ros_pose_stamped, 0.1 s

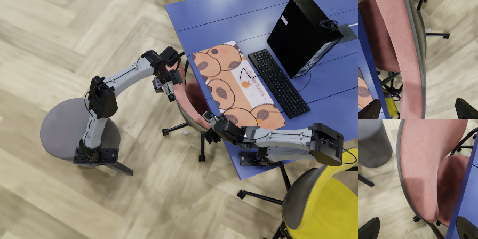R 146 -146 60, 53 50 -68, 73 -69 5, 91. L 334 42 103, 8 -24 -97, -31 92 -25, 91. Camera -182 -13 978, 36 1 -93, 2 -100 0
right_pose: {position: {x: 0.1463, y: -0.1458, z: 0.0597}, orientation: {x: -0.839, y: -0.372, z: -0.373, w: 0.135}}
right_gripper: {position: 0.0912}
left_pose: {position: {x: 0.3337, y: 0.0418, z: 0.1027}, orientation: {x: -0.159, y: 0.979, z: -0.127, w: 0.022}}
left_gripper: {position: 0.0913}

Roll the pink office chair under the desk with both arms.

right_pose: {position: {x: 0.1429, y: -0.1462, z: 0.1208}, orientation: {x: -0.801, y: -0.417, z: -0.415, w: 0.109}}
right_gripper: {position: 0.0920}
left_pose: {position: {x: 0.3044, y: 0.0783, z: 0.1523}, orientation: {x: -0.175, y: 0.977, z: -0.122, w: 0.027}}
left_gripper: {position: 0.0922}
